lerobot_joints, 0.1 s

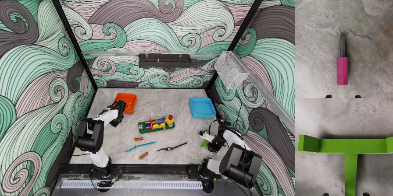R joints -29 73 36 -56 3 -70, 140 -391 34, -5 -2 -100, 65 -76 -2, 36. L joints -11 97 59 -45 -22 -71, 319 303 54, 20 34 -92, 87 -49 1, 26. Camera -135 54 887, 65 0 -76, 1 -100 1
{"right_j1.pos": -28.7, "right_j2.pos": 73.0, "right_j3.pos": 36.3, "right_j4.pos": -56.0, "right_j5.pos": 2.6, "right_j6.pos": -69.9, "right_grip.pos": 39, "left_j1.pos": -10.8, "left_j2.pos": 97.3, "left_j3.pos": 59.4, "left_j4.pos": -45.1, "left_j5.pos": -22.0, "left_j6.pos": -71.1, "left_grip.pos": 27}

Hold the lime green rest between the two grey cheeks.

{"right_j1.pos": -28.9, "right_j2.pos": 75.2, "right_j3.pos": 34.9, "right_j4.pos": -51.3, "right_j5.pos": 2.9, "right_j6.pos": -69.6, "right_grip.pos": 38, "left_j1.pos": -10.8, "left_j2.pos": 97.3, "left_j3.pos": 59.4, "left_j4.pos": -45.1, "left_j5.pos": -22.0, "left_j6.pos": -71.1, "left_grip.pos": 28}
